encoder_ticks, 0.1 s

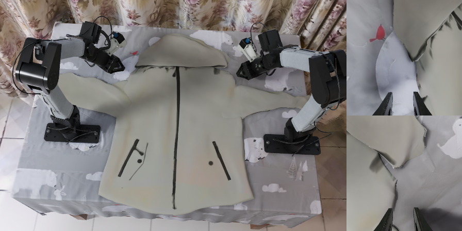R joints 21 90 44 -20 -23 -8, 280 -224 32, 21 49 -84, 59 -75 -29, 30. L joints -12 89 42 -22 31 21, 280 256 34, 20 -56 -80, -66 -68 32, 30. Camera -449 10 1144, 43 2 -90, 5 -100 0
2283,3069,2546,1818,1787,1952,30,1915,3060,2522,1800,2397,2291,30

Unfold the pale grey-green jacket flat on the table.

2258,2956,2629,1647,1775,1895,30,1950,2953,2609,1615,2417,2360,30
